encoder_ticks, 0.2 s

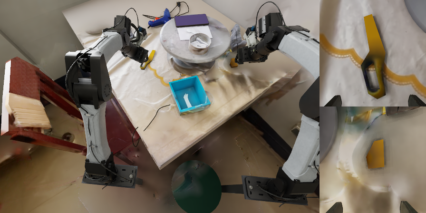R joints 6 128 112 -47 -1 -3, 542 -246 102, 46 7 -89, 17 -99 1, 66. L joints -1 131 111 -40 14 22, 561 257 80, 48 -25 -84, -45 -89 1, 76. Camera -29 85 658, 46 7 -88, 9 -100 -4
2122,3499,3323,1514,2037,2010,66,2034,3539,3312,1590,2204,2296,76

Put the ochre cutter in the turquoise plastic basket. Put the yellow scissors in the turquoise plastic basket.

2113,3518,3339,1529,2016,1993,66,2034,3539,3313,1589,2204,2296,76
